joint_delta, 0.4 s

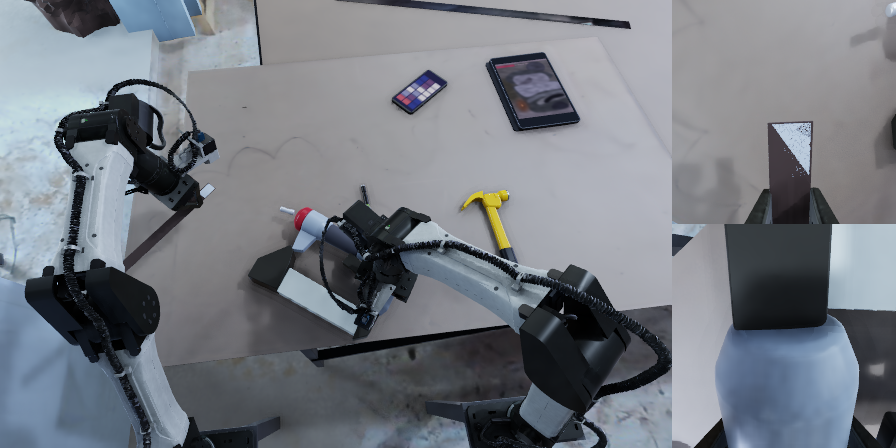R joints 39 112 81 -61 0 -108, 274 -78 52, -2 -2 -100, 54 84 -2, 60. L joints 3 133 134 -87 12 47, 461 290 144, 8 -21 -97, -70 -71 10, 21. Camera 80 26 791, 42 -2 -91, -10 -100 -2

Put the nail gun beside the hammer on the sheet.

R500472633343503499459 L500500500500500500479
